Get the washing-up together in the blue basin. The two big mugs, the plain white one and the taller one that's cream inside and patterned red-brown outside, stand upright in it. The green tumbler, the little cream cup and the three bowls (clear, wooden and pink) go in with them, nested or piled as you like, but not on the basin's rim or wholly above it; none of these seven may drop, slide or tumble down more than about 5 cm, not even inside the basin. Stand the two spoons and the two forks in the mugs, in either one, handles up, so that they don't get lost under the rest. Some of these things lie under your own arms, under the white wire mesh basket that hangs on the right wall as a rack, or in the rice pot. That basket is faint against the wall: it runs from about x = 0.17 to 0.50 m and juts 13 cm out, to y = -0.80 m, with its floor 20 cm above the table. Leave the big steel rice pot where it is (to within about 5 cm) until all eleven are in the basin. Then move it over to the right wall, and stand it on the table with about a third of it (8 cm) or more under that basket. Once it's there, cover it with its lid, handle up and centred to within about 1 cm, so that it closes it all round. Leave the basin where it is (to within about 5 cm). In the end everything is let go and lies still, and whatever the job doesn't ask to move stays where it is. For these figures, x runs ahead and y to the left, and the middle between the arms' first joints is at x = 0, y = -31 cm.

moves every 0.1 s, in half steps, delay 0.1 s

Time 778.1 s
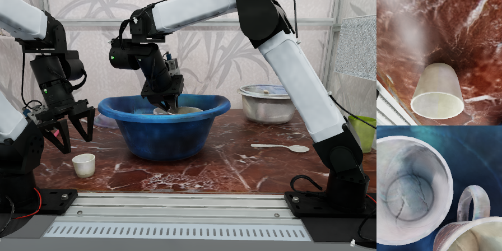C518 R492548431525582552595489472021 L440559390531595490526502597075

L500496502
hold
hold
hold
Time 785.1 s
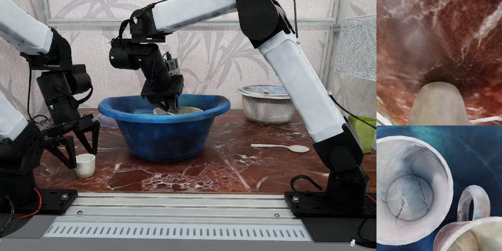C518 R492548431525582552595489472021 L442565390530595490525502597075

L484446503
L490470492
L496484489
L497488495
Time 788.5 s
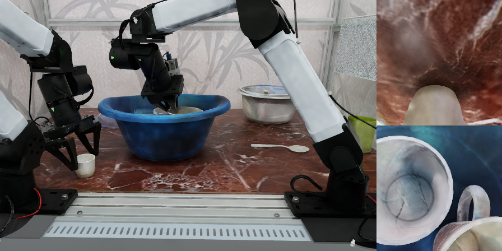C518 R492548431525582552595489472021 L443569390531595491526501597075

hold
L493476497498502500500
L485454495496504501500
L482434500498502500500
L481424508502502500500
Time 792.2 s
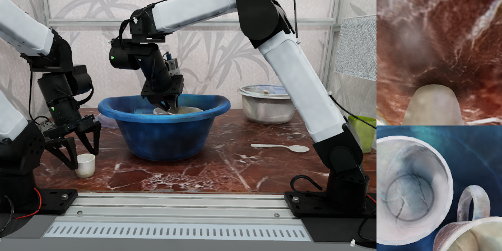C518 R492548431525582552595489472021 L443569390531595491526501597075

hold
hold
hold
L491476498498502500500
L485452495496504501500
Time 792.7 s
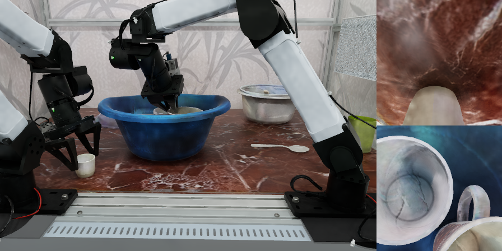C518 R492548431525582552595489472021 L443569389530595490526502597075

L482434500500502500500
L481424508
L486448501
L490470492
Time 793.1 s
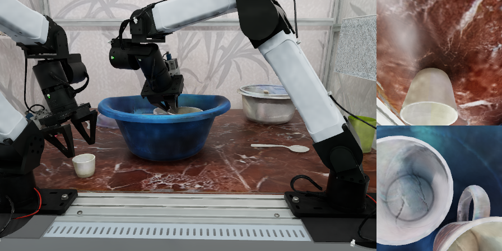C518 R492548431525582552595489472021 L441560392531595493524500597075

L494488489496504501500
L494490493
L495490497
L498490498
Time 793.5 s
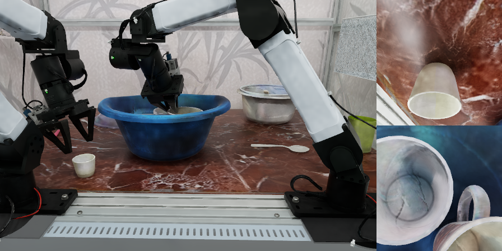C518 R492548431525582552595489472021 L440559390531595490525502597075

L498492500
L499492504
L500496502
L500498502
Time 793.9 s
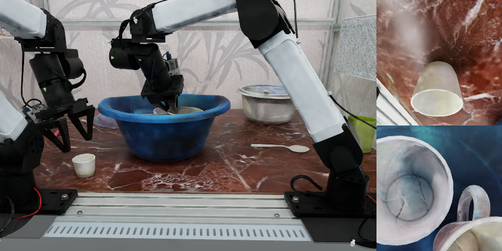C518 R492548431525582552595489472021 L440558390531595490526502597075

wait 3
L507518503
L511530504502498500500
L513542503
L511542502
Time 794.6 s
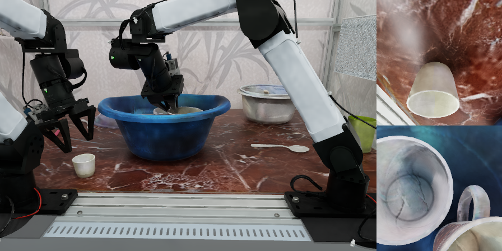C518 R492548431525582552595489472021 L441561390531595491527501596075

L509536502
L509532502
L508532498
L507530496
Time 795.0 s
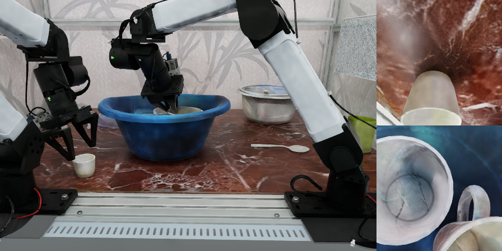C518 R492548431525582552595489472021 L442564390531595492527500596075

L507530494498498500500
L507530494
L505526495
L504520497
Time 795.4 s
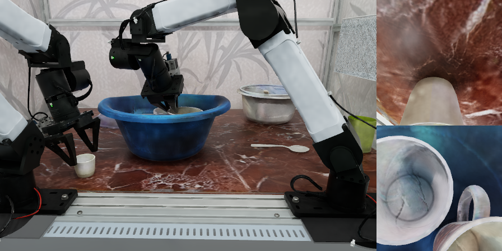C518 R492548431525582552595489472021 L443567390531595492527500596075

L502516498
L501514496
L501514494494498501500
L500514492494498501500
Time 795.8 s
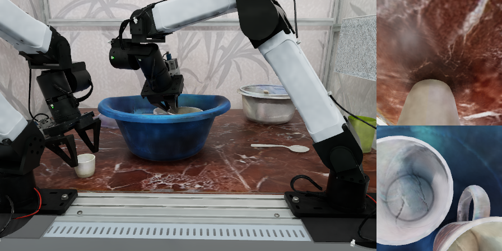C518 R492548431525582552595489472021 L443567390531595492527499596075

L501512494
L499506496
hold
hold
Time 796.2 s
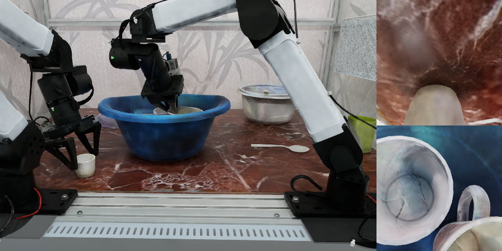C518 R492548431525582552595489472021 L443569390531595491526501596075

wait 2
L493478497
L485454495496502501500
L482436500498502500500
L482424510502502500500
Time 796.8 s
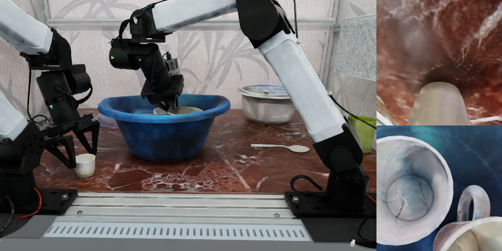C518 R492548431525582552595489472021 L442565390530595490525502597075

L486446503
L491470494
L496486489
L496488493
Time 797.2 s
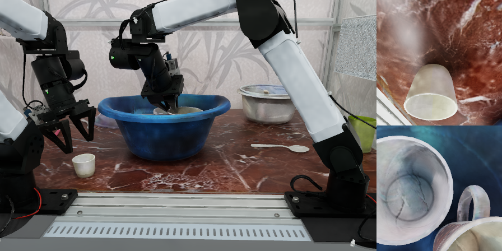C518 R492548431525582552595489472021 L440560391531595490525502597075

L497488496
L498488498
L498490502
L499492504
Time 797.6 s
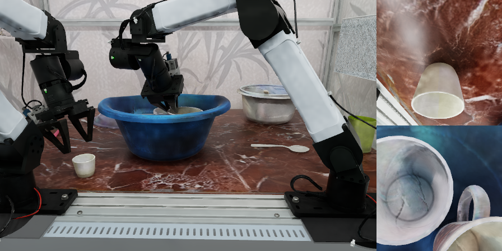C518 R492548431525582552595489472021 L440559390531595489526503597075

L500496502
hold
hold
hold
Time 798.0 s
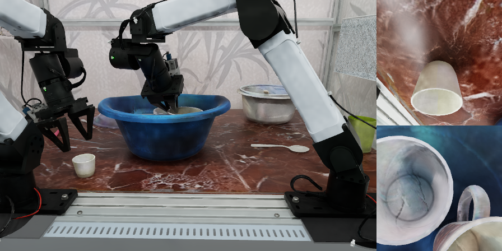C518 R492548431525582552595489472021 L440558390531595490527502596075

hold
L507516503502498500500
L511530504
L513542505504496499500
L511542502
L509536502
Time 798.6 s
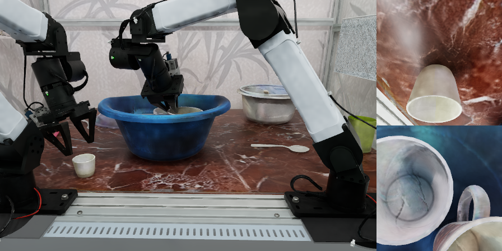C518 R492548431525582552595489472021 L441562390531595491527501596075

L509532502500496500500
L508530498
L507530496
L505530495
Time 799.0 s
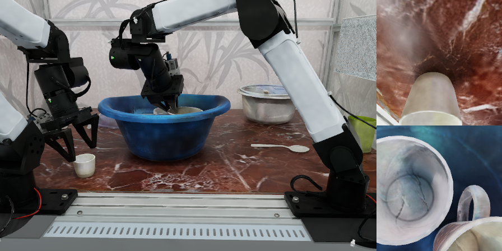C518 R492548431525582552595489472021 L442565391531595492527500596075

L505532493496498501500
L505528493
L503522495
L504516497
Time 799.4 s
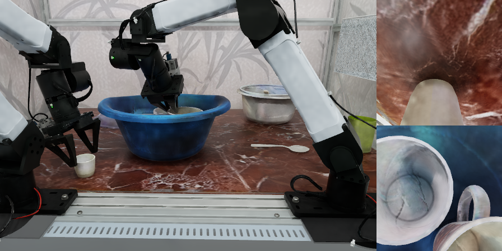C518 R492548431525582552595489472021 L443567390531595491527500596075

L501514496
L501514494
L501514494
L501512494
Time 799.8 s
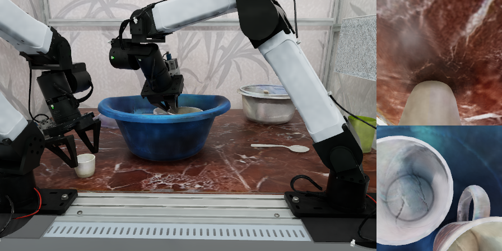C518 R492548431525582552595489472021 L443568390531595491527500596075

L500506498
L500502500
hold
hold
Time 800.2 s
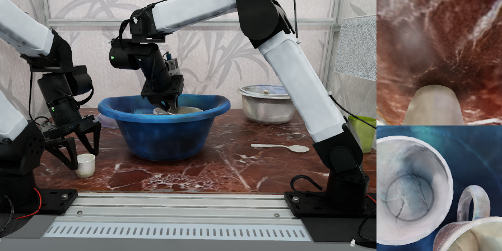C518 R492548431525582552595489472021 L443569390531595491526501597075

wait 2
L491478496498502500500
L484454493496504501500
L482436500498504500500
L482424510504502499500
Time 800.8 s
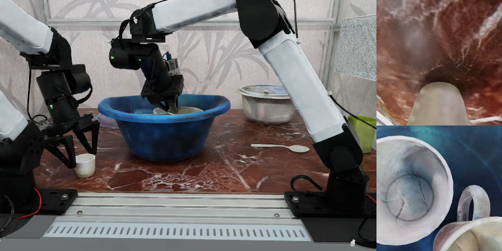C518 R492548431525582552595489472021 L442565390530595490525503597075

L486446503
L490470492
L496486489
L496488493
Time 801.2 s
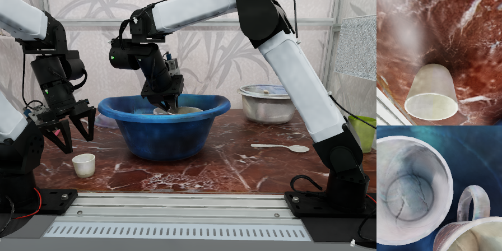C518 R492548431525582552595489472021 L440560391531595490525502597075

L498488498
L498488500
L498490502
L499492504
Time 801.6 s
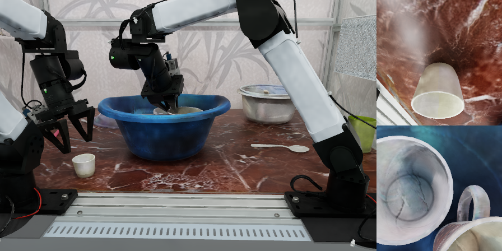C518 R492548431525582552595489472021 L440559390531595490526502597075

L500496502
hold
hold
hold
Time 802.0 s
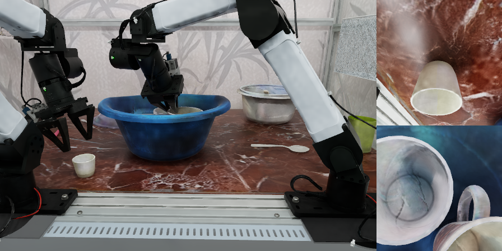C518 R492548431525582552595489472021 L440558390531595490526501596075

L507518503
L511530504502498500500
L513542503
L511542502
L511538502
L508534500
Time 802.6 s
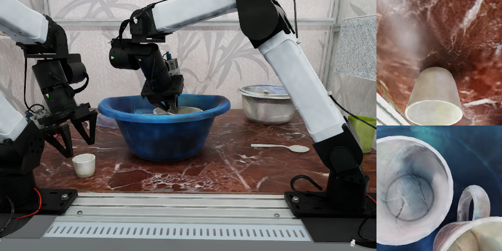C518 R492548431525582552595489472021 L441562391531595491527500596075

L507534496
L507532494
L507530494
L507530494496498501500
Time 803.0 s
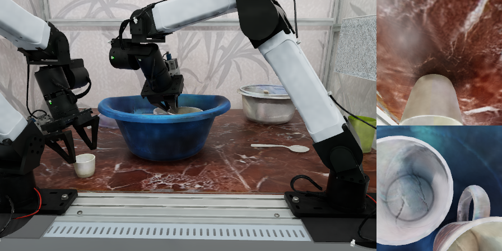C518 R492548431525582552595489472021 L442566390531595492527500596075

L505526495
L503522495
L501518496
L501516494
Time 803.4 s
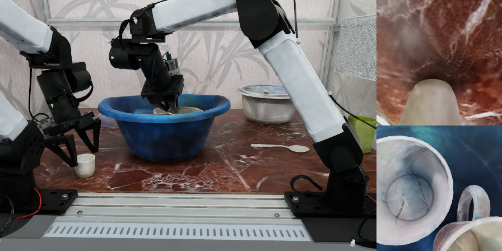C518 R492548431525582552595489472021 L443567390531595492527500596075

L501514494
L500514492
L501512494
L500506498
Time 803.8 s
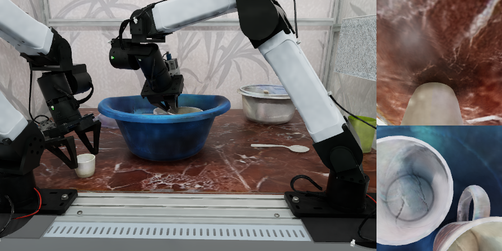C518 R492548431525582552595489472021 L443569390530595490526501596075

L500502500
hold
hold
hold
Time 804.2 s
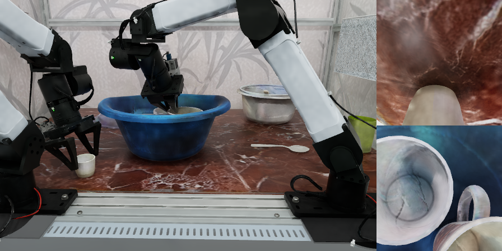C518 R492548431525582552595489472021 L443569390531595491526501597075

L493478495
L484454493496504501500
L482436500500502500500
L480424510
L486448503
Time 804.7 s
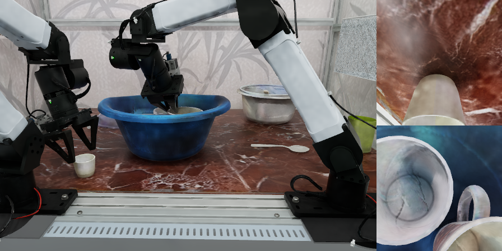C518 R492548431525582552595489472021 L441562391531595492524501597075

L491470494
L495486487498506500500
L496488493
L497490496
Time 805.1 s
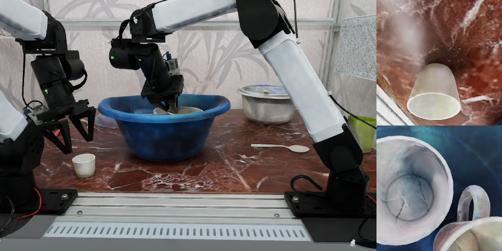C518 R492548431525582552595489472021 L440560390531595490525502597075

L498490498
L498490502
L499492504
L501494504
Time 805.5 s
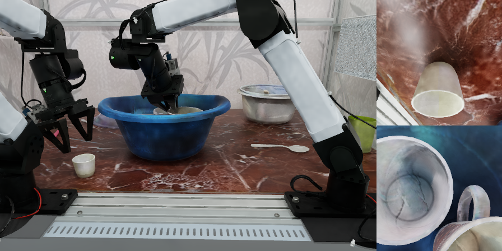C518 R492548431525582552595489472021 L440558390531595490526501596075

hold
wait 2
L505518503
L511532504502498500500
L513542503
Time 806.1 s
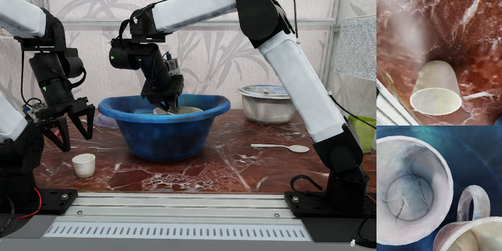C518 R492548431525582552595489472021 L440559391531595491527500596075

L513542502
L511536502
L508534500
L507534496
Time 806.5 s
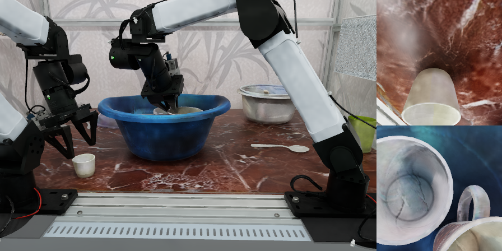C518 R492548431525582552595489472021 L442563391531595492527499596075

L507532494
L507530496
L505530495496498501500
L505526495
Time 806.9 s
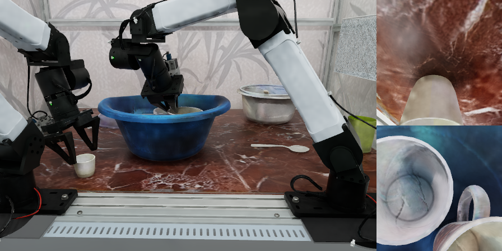C518 R492548431525582552595489472021 L443566390531595492527499596075

L503522495
L503518495
L501516494
L500516492496496501500
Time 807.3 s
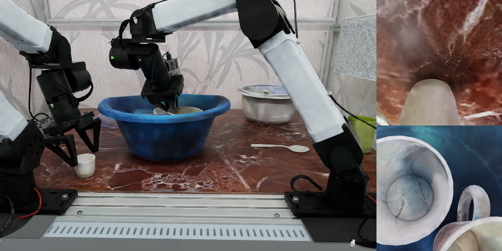C518 R492548431525582552595489472021 L443567391531595492527499596075

L500516492494496501500
L500514492494496501500
L501510494
L502506498
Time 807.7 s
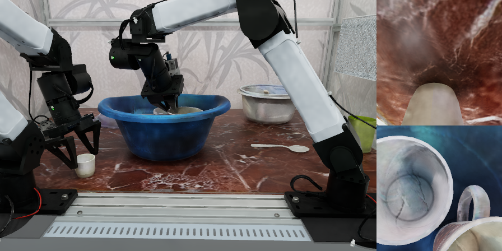C518 R492548431525582552595489472021 L443569390530595491526501596075

hold
hold
hold
hold
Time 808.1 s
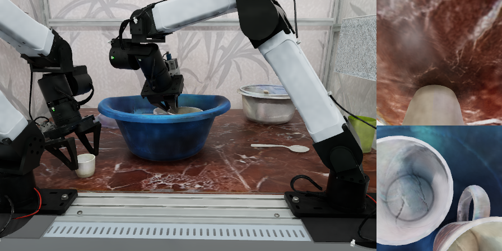C518 R492548431525582552595489472021 L443569390531595491526501597075

hold
L491478496498502500500
L484454493498504500500
L482434500
L480424510504502499500
L487446505
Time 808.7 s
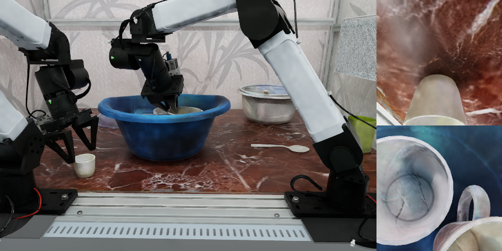C518 R492548431525582552595489472021 L441562391531595491525501597075

L491470494
L496486489
L497488495
L498488498
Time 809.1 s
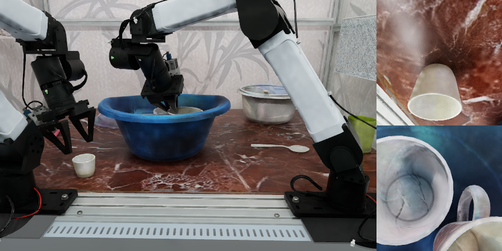C518 R492548431525582552595489472021 L441560390531595489525503597075

L496488501
L496488503
L499490504
L500496502
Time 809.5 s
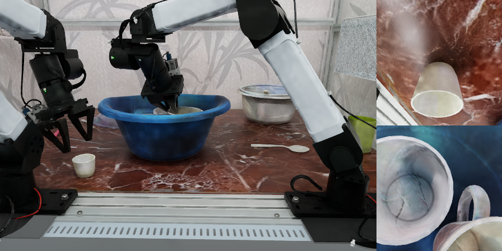C518 R492548431525582552595489472021 L440558390531595490526502597075

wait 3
L507518503
L511532504502498500500
L513542503
L513540503
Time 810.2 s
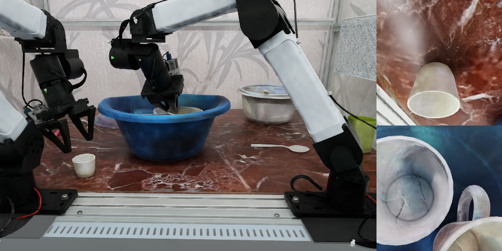C518 R492548431525582552595489472021 L441561390531595490527501596075

L511534504
L509532504
L508532498
L505530497
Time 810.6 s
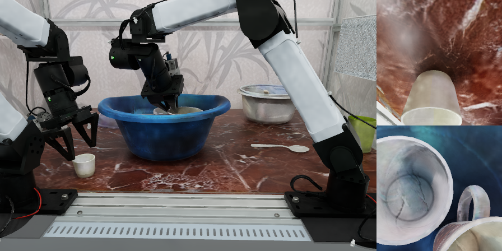C518 R492548431525582552595489472021 L442564390531595492527500596075

L505530497
L505530495496498501500
L505526495
L505520497
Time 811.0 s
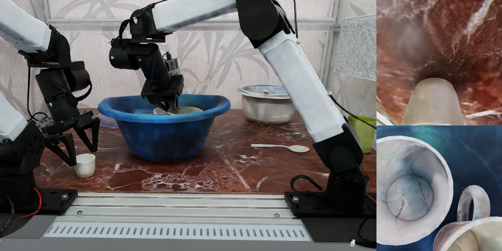C518 R492548431525582552595489472021 L443567390531595491527500596075

L504516497
L502514498
L501514496
L501514494
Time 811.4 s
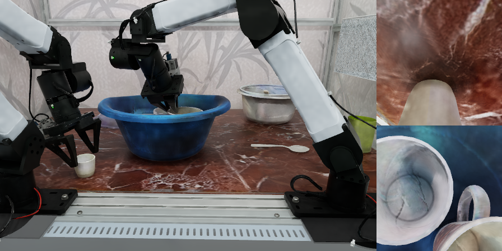C518 R492548431525582552595489472021 L443568390531595491527500596075

L501510496
L500506498
hold
hold
